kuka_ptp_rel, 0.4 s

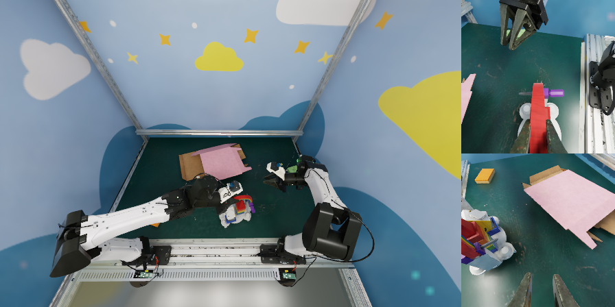R joints -16 87 65 -67 -58 -88, 288 -243 179, 26 81 -53, 95 -31 0, 20. L joints -62 82 61 -12 11 7, 178 -90 216, 22 -82 -53, -96 -27 0, 14. Camera -52 -56 800, 63 -2 -78, -1 -100 2

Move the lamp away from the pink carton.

R: GRIP(20.4)
L: PTP_REL {A1 -4.84, A2 -1.88, A3 -4.22, A4 0.96, A5 -2.97, A6 -2.00}
L: GRIP(0.0)
